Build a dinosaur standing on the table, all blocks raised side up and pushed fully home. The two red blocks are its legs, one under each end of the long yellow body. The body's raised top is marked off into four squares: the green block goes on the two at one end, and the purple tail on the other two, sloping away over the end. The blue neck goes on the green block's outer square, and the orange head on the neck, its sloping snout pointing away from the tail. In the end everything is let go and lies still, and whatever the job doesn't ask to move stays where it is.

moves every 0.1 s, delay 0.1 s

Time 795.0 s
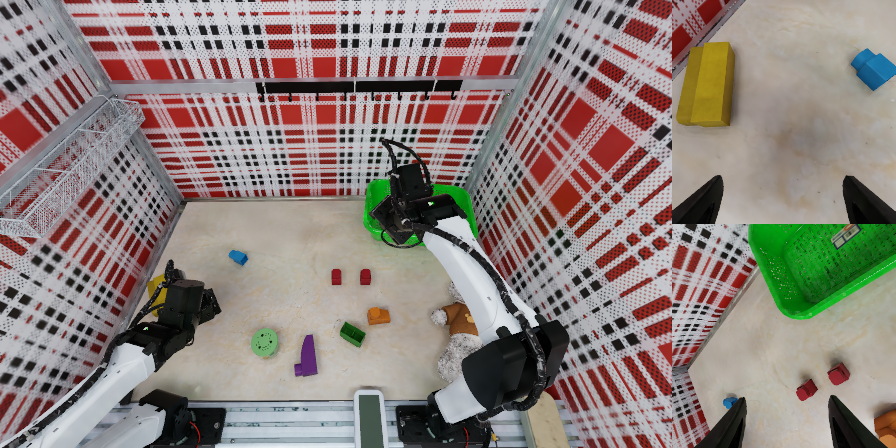C550 R528643369483578560565555448057 L400684326465568565590505544082

R486517492473517515500 L466498492505502501500
R487518489472517515500 L469498494505503501500
R487518486472517514500 L470498495506503502500
R489519482472517514500 L474500503506503502500
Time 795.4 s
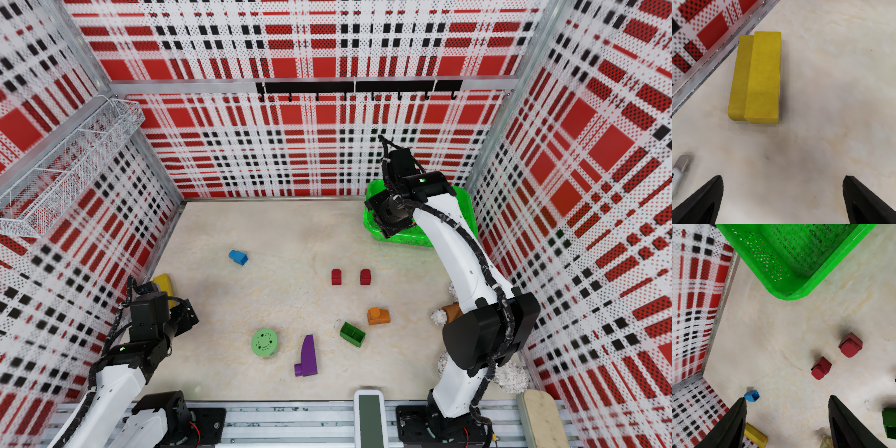C550 R524644370478586547548551428057 L386688319460569561586505551082

R491520479471517514500 L478502511507504503500
R493521478471518515500 L485500521508505503500
R495522480471518515500 L488499526508505503500
R495522483472517514500 L491492528509505504500
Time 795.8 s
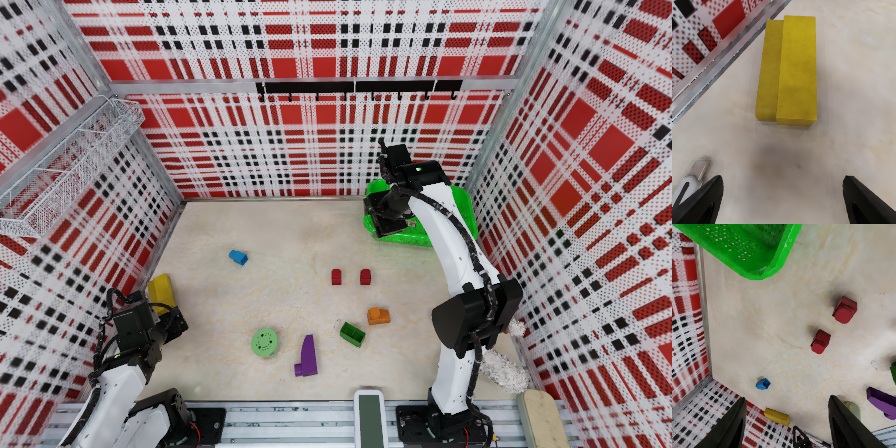C550 R521646366471590532528540413057 L378695318460570559585505552082

R494521486474516513500 L491486527511504505500
R491523489478512511500 L493480522511503505500
R489526490482509508500 L494480518510503504500
R489526492487506505500 L496481514509502504500
